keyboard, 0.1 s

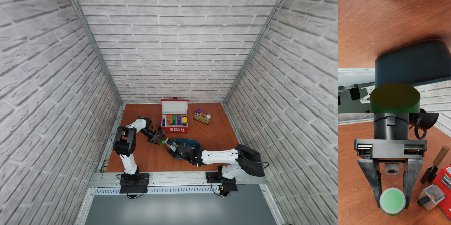R -9 746 314, -72 38 58, 56 -18 81, 51. L -65 812 362, 70 63 -34, 55 -17 82, 36. Camera 906, 0 77 63, 100 0 0

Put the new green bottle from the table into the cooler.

R> a6 f2 w4 L> x36
